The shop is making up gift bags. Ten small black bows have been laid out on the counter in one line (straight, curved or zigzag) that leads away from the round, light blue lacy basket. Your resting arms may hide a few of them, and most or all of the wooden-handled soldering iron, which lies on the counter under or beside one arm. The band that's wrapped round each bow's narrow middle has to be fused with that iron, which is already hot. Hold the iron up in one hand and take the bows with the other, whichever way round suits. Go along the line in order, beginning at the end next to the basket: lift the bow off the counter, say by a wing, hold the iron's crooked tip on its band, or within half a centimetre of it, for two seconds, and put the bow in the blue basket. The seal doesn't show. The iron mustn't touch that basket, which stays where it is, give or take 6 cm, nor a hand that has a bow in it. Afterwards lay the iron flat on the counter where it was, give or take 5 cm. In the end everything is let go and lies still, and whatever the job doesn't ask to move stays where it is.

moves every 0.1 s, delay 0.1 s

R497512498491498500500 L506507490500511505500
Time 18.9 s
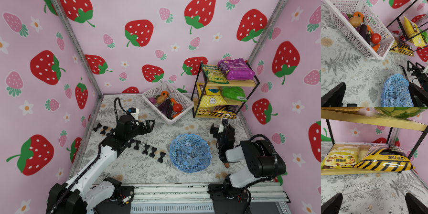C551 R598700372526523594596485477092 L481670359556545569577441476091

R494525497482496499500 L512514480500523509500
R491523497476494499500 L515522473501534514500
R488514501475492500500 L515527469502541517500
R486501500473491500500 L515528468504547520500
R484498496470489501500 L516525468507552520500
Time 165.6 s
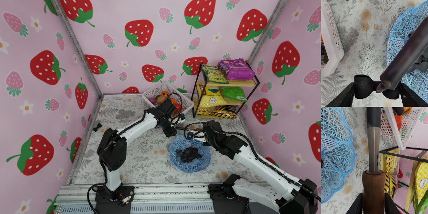C551 R561681348494570572507429570029 L518692358541590514536498407064

hold
hold
hold
hold
hold
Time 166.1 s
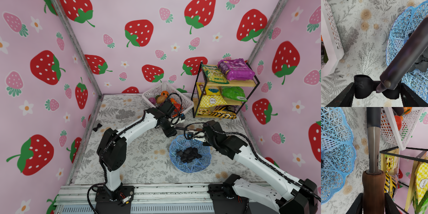C551 R561681348494570572507429570029 L518691357541590514536498407064

hold
hold
hold
hold
hold
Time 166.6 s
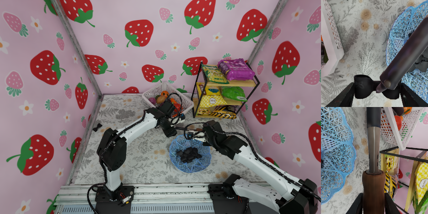C551 R561681348494570572507429570029 L518691357541590514536498407064

hold
hold
hold
hold
hold
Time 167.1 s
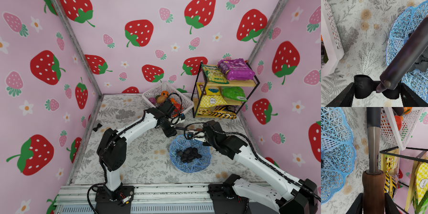C551 R561681348494570572507429570029 L518691357541590514536498407064

hold
hold
hold
R503498502499496499490
R506495503498492498490
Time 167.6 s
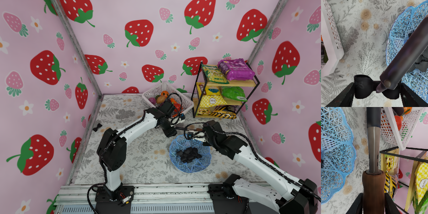C551 R561681348494570572507429570029 L518692357541590514536498407064

R527502496493500500490
R548509487489510501490
R553508476481520505490 L493501499
R543507468475524510490 L486504496500499500490
R534502464474527518490 L484506490498497503490
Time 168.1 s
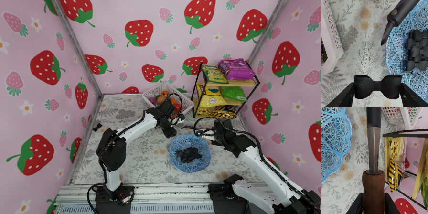C551 R577683347505577564517436575029 L517692356540590514537498407064

R534495463476531523490 L487506488498495504490
R543496462478537526490 L507506481496495508490
R544497462480538528490 L522508473494495511490
R540499466484535528490 L547508463493497513490
R534499470489532526490 L560511461492498515490
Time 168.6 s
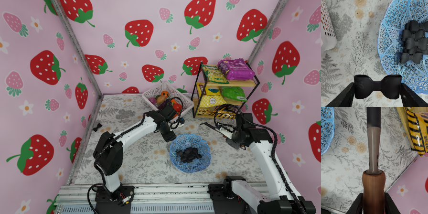C551 R599681336512591539565463566029 L518691348533593513539499408064

R520498478494523522490 L575518468495499511490
R509497485497515518490 L584521476498499506490
R496495493499507514490 L564534482499498504490
R488494497501501511490 L541545486498498504490
R486494499501499510490 L513551490497497506490
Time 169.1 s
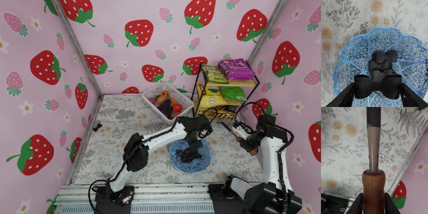C551 R611682329509595529587478545029 L549694335529595509534499406064

R486494499501499509490 L506551497498497505490
R487494499501499508490 L502547499498498505490
R488494499501499508490 L501543500498498505490
R489495499501499507490 L503533501499499503519
R492498499501500505490 L502527500499499503519
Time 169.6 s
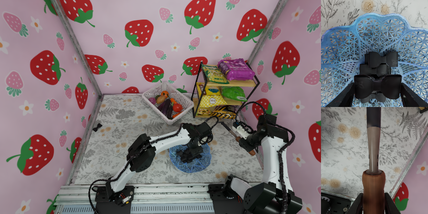C551 R609681328505595530587482546029 L550706333524597507535498406066

R494500500500500503490 L503522501499499502513
R497500500 L503521500
L502521500499499503500
L501521500499499503500
L501520500499499503500
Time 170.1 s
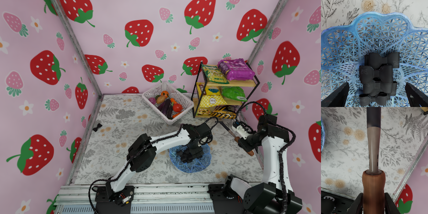C551 R607681328501595530588485545029 L550707333525597507536498407082

L501520499499499503500
L501519499499499503500
L500513499
L501505499
hold
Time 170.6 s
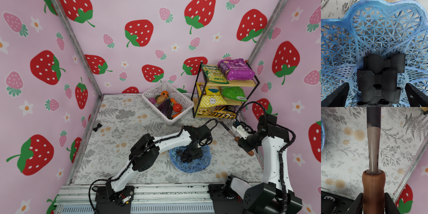C551 R607681328501595530588485545029 L550712333522597507537498407082

L501498499
L501498500
L500498500
L500498500
L500498500
hold
L500498500
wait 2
L493491498499501502500
L486485496498502505500
L483465504499498501500
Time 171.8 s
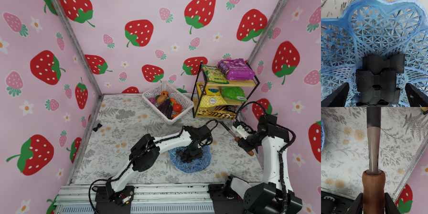C551 R608681328501595530588485545029 L549713333520598506537498407082

L484445514502493495500
L465440519504484492505
L445439524505476490505
L423458523504471493506
L416477523504468495500
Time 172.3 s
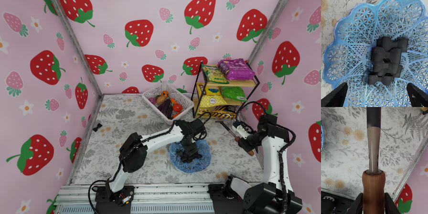C551 R608681328501595530588485545029 L536698336522597510550498413087

L418493525504467496500
L420499527504467496500
L423498531505467495500
L423497533507466494500
L423497534508466495500
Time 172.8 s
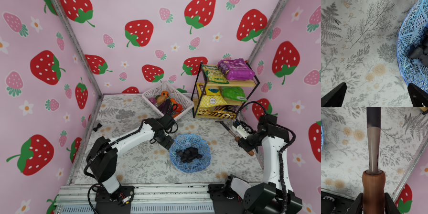C551 R608681328502595530588485545029 L500697345516597520581499442089

L423498533508466496500
L423499534508466497500
L421500534507466498500
L420500533507466498500
L419501532508466499500
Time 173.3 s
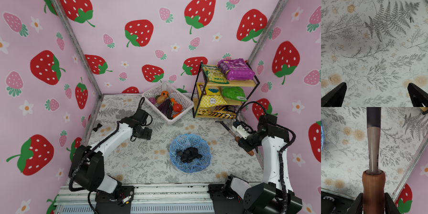C551 R608681328502595530588485545029 L466699357506595531599499486089

L419501531508466500500
L418500530508466501500
L417501530507465501500
L416504531506465502500
L416503534506465502500
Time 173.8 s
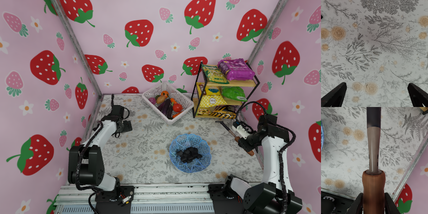C551 R608681328502595530588485545029 L431701366489593535594499533089

L416500536508465503500
L417504535508466504500
L418510532507467504500
L427515527505472504500
L434518522504476504500
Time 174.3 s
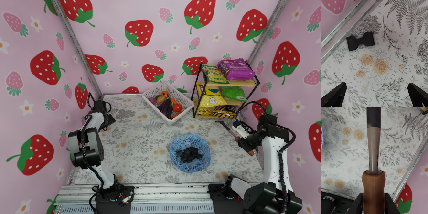C551 R608681328502595530588485545029 L399706377472591529571499571089

L452513516503483503500
L464508513503488503500
L478501509502493503500
L486497507502496503500
L491497504502497502500
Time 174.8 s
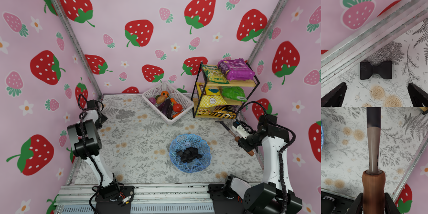C551 R608681328502595530588485545029 L385712381466591525557499582089

L492498503501498502500
L492498503501498502500
L493498503
L495499501
L496500500
